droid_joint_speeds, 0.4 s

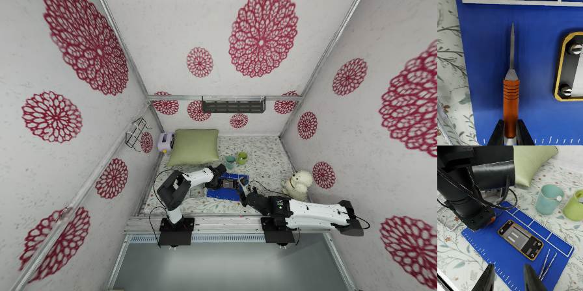R joints 78 51 37 -27 36 27, 148 -62 196, 71 48 -52, 57 -82 2, 30. L joints -45 102 61 -47 -1 -36, 221 90 31, 6 -2 -100, -14 -99 1, 14. Camera -127 64 887, 66 -1 -75, -1 -100 1

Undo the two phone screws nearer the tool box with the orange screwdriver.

[0.00, 0.00, 0.00, 0.00, 0.00, 0.00, 0.67, 0.00, -0.01, 0.00, 0.00, 0.00, 0.01, 0.88]
